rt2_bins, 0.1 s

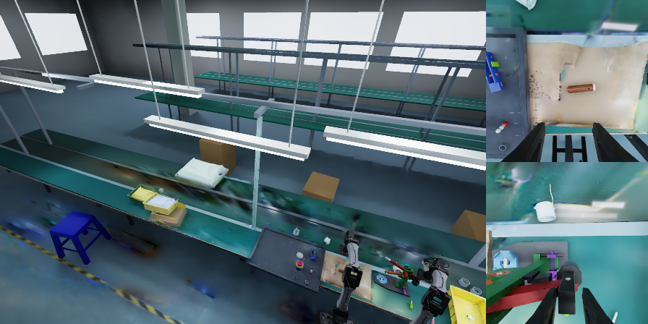R 403 -342 181, 42 3 -91, -10 -99 -8, 30. L 406 176 216, 28 -4 -96, -9 -100 2, 53. Camera -861 589 1754, 80 25 -54, 30 -95 0

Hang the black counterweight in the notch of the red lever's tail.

0 128 128 130 128 128 128 166 128 128 128 128 128 128 107
